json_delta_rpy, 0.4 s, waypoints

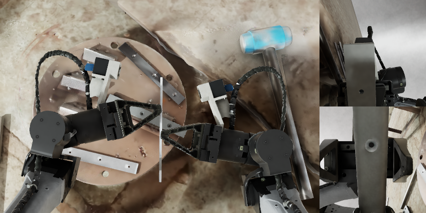R 258 -14 230, 16 99 4, 25 0 -97, 23. L 298 9 252, 22 -97 7, -25 1 97, 76. Camera 87 0 1049, 27 0 -96, 0 -100 0

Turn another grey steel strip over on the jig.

{"right": {"position": {"x": 1.7, "y": 0.0, "z": -3.2}, "rotation": {"roll": -0.4, "pitch": 0.7, "yaw": -0.7}, "grip": 0.00}, "left": {"position": {"x": 4.5, "y": -3.9, "z": -12.6}, "rotation": {"roll": 0.4, "pitch": -0.4, "yaw": 1.7}}}
